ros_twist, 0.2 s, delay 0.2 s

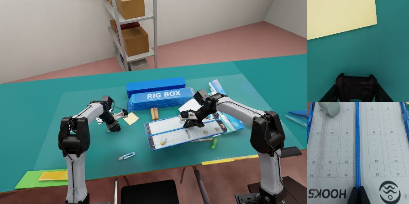R 372 -110 112, -14 63 -76, 98 19 -2, 6. L 455 316 13, 5 -20 -98, -88 -46 5, 51. Camera -66 78 848, 65 -1 -76, -5 -100 -3

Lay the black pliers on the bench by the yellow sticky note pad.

right_twist: {linear: {x: 0.000, y: 0.000, z: 0.000}, angular: {x: 0.00, y: 0.00, z: 0.00}}
right_gripper: {position: 0.000}
left_twist: {linear: {x: -0.003, y: 0.001, z: 0.048}, angular: {x: 0.00, y: -0.02, z: 0.00}}
left_gripper: {position: 0.067}
